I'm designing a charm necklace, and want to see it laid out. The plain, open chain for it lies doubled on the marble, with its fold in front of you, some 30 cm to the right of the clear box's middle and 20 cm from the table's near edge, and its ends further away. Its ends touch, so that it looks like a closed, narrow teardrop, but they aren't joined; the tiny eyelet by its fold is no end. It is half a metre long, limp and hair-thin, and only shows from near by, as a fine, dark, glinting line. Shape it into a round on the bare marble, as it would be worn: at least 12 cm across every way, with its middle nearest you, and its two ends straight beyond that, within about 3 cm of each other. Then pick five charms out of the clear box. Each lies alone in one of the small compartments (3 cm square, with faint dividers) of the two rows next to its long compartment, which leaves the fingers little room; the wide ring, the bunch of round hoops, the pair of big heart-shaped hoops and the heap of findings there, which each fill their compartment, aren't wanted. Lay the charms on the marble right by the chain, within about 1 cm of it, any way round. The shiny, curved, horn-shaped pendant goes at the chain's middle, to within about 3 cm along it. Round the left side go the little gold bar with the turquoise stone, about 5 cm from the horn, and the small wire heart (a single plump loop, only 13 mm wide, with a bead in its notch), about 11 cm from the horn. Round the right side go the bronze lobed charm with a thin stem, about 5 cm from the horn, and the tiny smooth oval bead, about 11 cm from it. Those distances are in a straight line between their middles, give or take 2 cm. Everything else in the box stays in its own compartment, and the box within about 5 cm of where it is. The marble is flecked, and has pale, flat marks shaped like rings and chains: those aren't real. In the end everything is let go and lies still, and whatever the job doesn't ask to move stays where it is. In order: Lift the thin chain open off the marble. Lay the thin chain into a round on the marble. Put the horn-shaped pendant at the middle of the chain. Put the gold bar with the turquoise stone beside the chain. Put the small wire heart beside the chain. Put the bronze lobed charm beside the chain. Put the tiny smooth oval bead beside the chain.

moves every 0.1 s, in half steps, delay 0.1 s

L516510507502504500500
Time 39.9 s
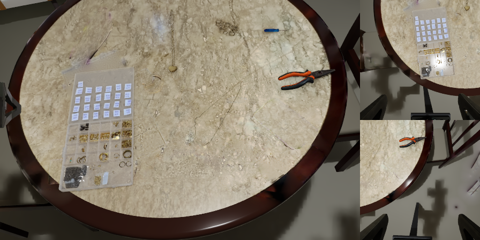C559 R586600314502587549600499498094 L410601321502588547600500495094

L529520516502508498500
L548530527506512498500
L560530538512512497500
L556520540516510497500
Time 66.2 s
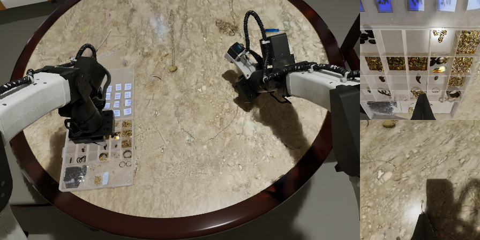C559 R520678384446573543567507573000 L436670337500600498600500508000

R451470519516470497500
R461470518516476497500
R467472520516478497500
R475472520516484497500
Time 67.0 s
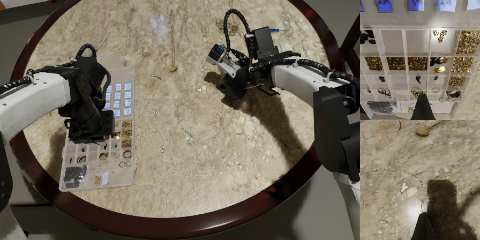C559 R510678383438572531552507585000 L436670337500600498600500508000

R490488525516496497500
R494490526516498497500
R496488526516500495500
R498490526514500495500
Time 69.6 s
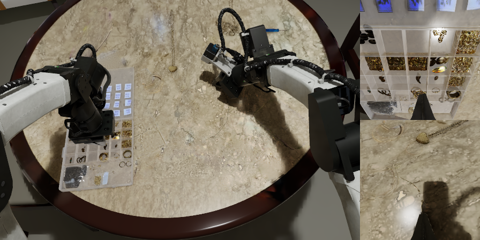C559 R508677386438571534549501587000 L436670337500600498600500508000

R498496498
R498496498
R498496498
R498496498
R498496498
R498496498
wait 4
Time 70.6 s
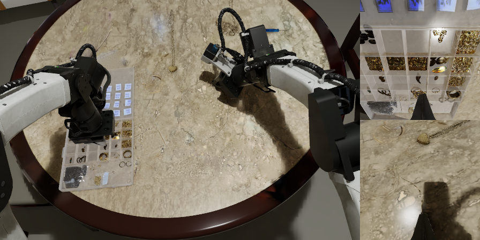C559 R508677386438571534549501587000 L436670337500600498600500508000

R500498500500500500515
R500498500500500500515
R500492500500500500510
R500486500
R502452500
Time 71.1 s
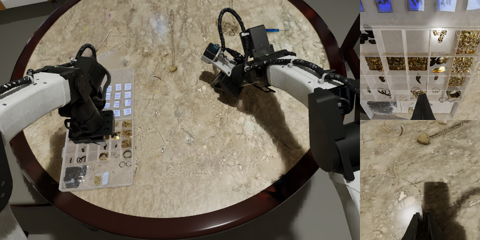C559 R508677385438571534549501587015 L436670337500600498600500508000

R504418498500502498500
R520378495496512496500
R537342492492524494500
R536360494494522494525
R565364492493530490525
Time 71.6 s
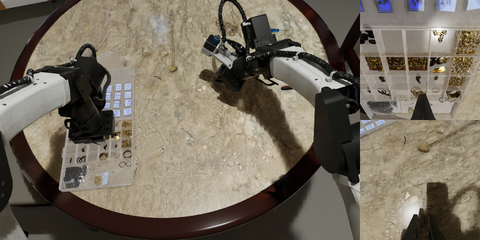C559 R509663385439571535551502586026 L436670337500600498600500508000

R595384480485538487514
R615416463479542485500
R617430457481542485500
R605448449483538485500
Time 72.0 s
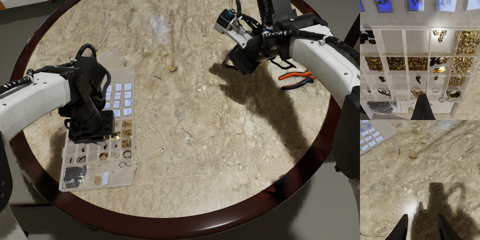C559 R521648384447574541563503578040 L436670337500600498600500508000

R596470440481536485500
R594484438479536485500
R594486438479536485500
R600482438483536485500
